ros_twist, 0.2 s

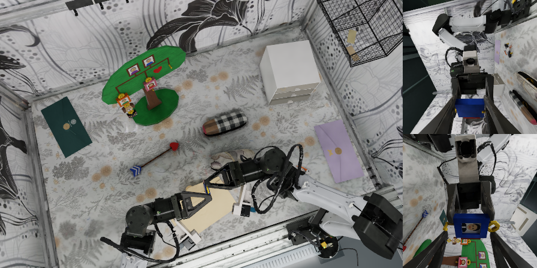R 219 13 256, 3 100 2, -7 -1 100, 72. L 182 35 256, -4 -100 1, 15 -2 -99, 46. Camera 116 69 1112, 27 -9 -96, -31 -95 0

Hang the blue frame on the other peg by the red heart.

right_twist: {linear: {x: -0.001, y: 0.002, z: -0.003}, angular: {x: 0.00, y: 0.00, z: 0.00}}
right_gripper: {position: 0.072}
left_twist: {linear: {x: 0.000, y: 0.000, z: 0.000}, angular: {x: 0.00, y: 0.00, z: 0.00}}
left_gripper: {position: 0.001}
